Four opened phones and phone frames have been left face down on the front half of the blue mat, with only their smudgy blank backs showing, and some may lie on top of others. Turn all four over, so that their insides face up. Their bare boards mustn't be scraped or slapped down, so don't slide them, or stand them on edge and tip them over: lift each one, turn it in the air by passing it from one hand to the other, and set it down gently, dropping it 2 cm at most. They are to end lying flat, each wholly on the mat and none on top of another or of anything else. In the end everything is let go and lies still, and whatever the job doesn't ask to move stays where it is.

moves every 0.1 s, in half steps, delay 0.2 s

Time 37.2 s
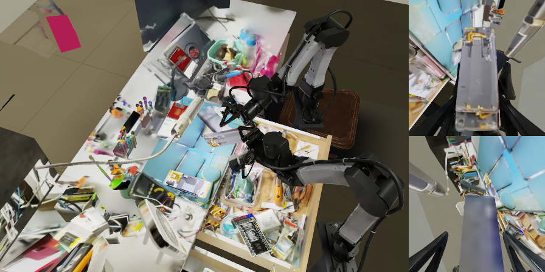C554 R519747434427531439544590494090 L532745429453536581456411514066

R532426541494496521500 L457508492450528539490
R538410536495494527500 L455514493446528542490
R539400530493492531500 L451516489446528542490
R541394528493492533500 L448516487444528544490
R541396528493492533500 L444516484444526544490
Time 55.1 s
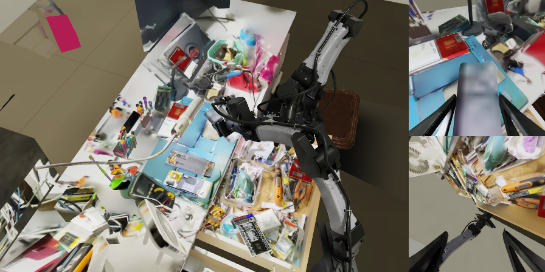C554 R567753423479556420561571533090 L516769465458562566578488561069

L524416421548488481490
L521420411552484475490
L518426404555482466490
L511434408554480458490
L505444415551480452490
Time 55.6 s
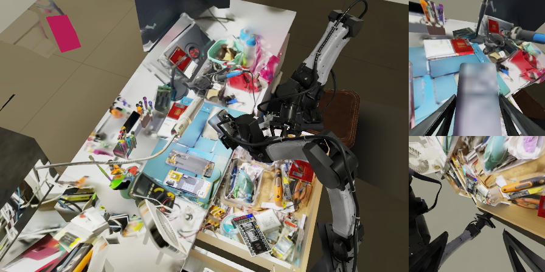C554 R567753423479556420561571533090 L520760450457547577571465561069

L501450430551480449490
L497456436549480445490
R483490514498506504500 L495458448547480445490
R464480526495514509500 L494458456547478445490
R449462548492522517500 L493454471545478445490
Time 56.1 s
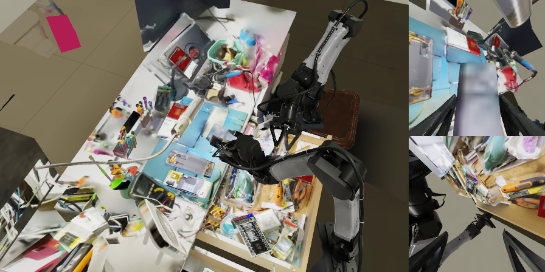C554 R567753423479556420561571533090 L518758434457540581544431557069

R440448564488528523500 L494456479542478443490
R423454574489532525500 L493450491545476445490
R411476575490534523500 L494446501545472445490
R398494563494534519500 L495440513545470447490
R394506547495530515500 L496434521547468449490
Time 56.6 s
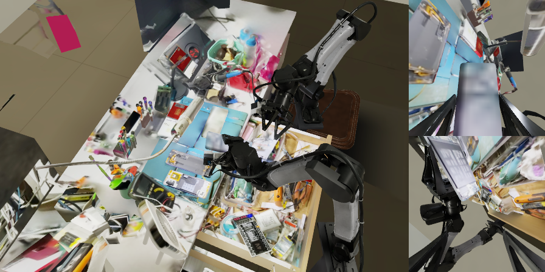C554 R554744433458545421557581515090 L515758430458538582505410544069

R395514533499526510500 L496426521548466455490
R396506527499526510500 L498420518546466459490
R410490507497522512500 L494422503543468465490
R421476492497518512500 L493420489541468472490
R451480493499512508500 L492424485533476485490
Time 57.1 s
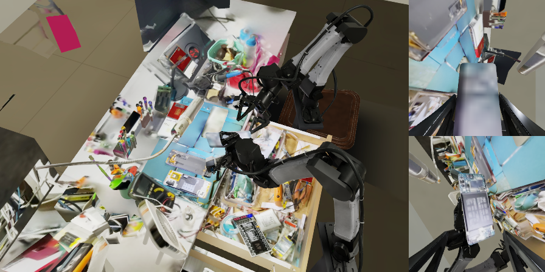C554 R533745440439537430551586501090 L516756433455536582467408522069

R472482499498508504500 L501440486523484494490
R486482499498504504500 L505456487514492499490
R490482497498502504500 L505462489510494501490
R492484497 L505460491508496503490
R492486499 L505460491509496505490
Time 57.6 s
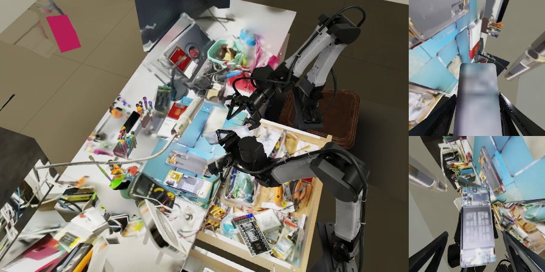C554 R525744440433535434548588498090 L514752433450531581456410507069

R492486499 L505460491509496505490
R492486499 L505460491509496505490
R492486497 L505460491509496505490
R492486499 L505460491507496505490
R494488499 L505460491507496505490
R494492499 L505460491507496505490
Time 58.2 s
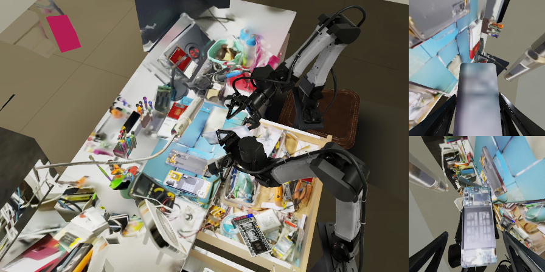C554 R525744439433535434548588498090 L514752433450531581455411506069

R496492498 L507460491507498505490
R496492498 L507460491509498505490
R496492498 L507460491509498505490
R496492498 L505460491507496505490
R496492498 L505460489507496507490
R496492498 L505460491507496507490
R496494498 L507460491507498505490
L507460491507498505490
L507460491507498507490
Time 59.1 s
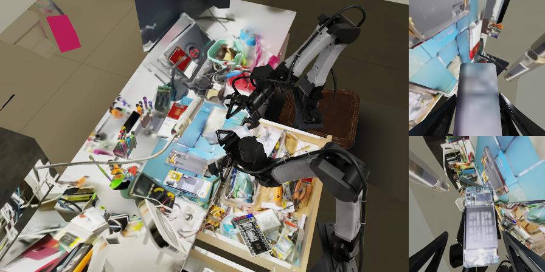C554 R524743439432534435547588497090 L514752432450531581455411506069

L505460491507496507490
L505460491507496505490
L507460491507498505490
L507460491507498507490
R507512493497508490500 L504480496504498504490
R514524484496514480500 L500502498498498500490
R516520480496512482500
R510508483497510490500
R508496483498506498500 L500490500
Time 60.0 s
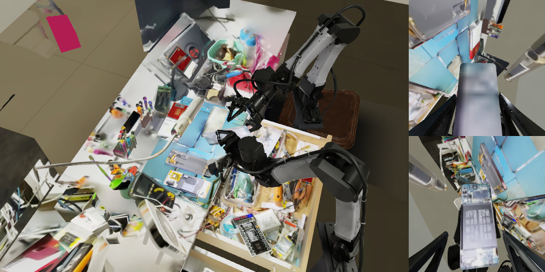C554 R526744437433537435551586496090 L514752432450532580455411507069

R510494481 L500486500
R508492483498502504500 L500486498
R507490487 L500486498
R501494494 L498486498
L498486498
